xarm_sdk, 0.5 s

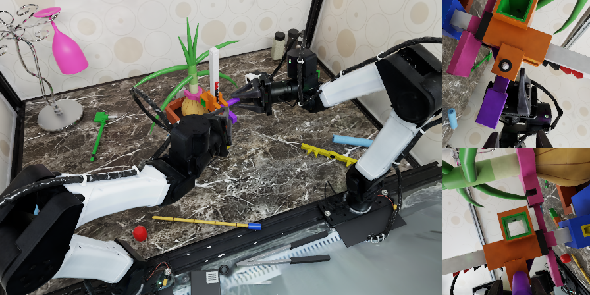R 313 -75 188, 23 97 -13, -21 -8 -97, 26. L 237 -16 215, 71 -69 -16, 31 10 94, 32. Camera -237 166 730, 59 -21 -78, -34 -94 0
right.set_servo_cartesian([312.9, -75.3, 188.0, -97.3, 10.9, -14.8])
right.set_gripper_position(232)
left.set_servo_cartesian([236.5, -16.1, 214.7, 99.5, 16.8, 48.6])
left.set_gripper_position(287)

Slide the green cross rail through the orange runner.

right.set_servo_cartesian([301.6, -103.4, 189.2, -97.2, 11.2, -12.7])
right.set_gripper_position(849)
left.set_servo_cartesian([221.8, 40.0, 169.9, 120.0, 4.2, 58.1])
left.set_gripper_position(363)
